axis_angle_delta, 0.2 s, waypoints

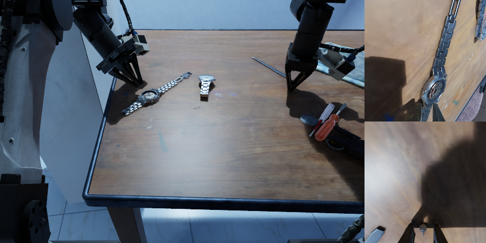R 435 -259 15, -2 1 -100, -93 36 2, 23. L 414 142 34, -28 -58 -76, -32 -69 65, 13. Camera -107 37 377, 74 -1 -67, -1 -100 1

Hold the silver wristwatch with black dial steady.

right position: 0.1 0.0 1.8; rotation: -0.08 -1.00 0.00 0.4; gripper: 2.3
left position: 0.0 0.0 0.0
